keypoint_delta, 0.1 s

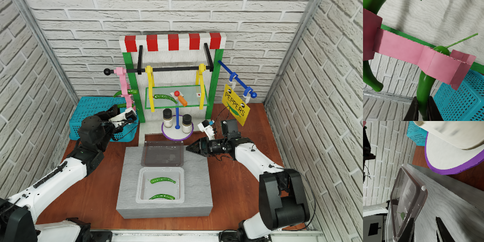R 43 722 427, -91 40 13, 42 85 30, 27. L -256 592 533, 10 9 99, 39 91 -12, 10. Camera 903, 1 78 62, 100 -1 0

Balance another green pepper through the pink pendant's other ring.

R500500500498496499502504502 L509498505498507499503515500
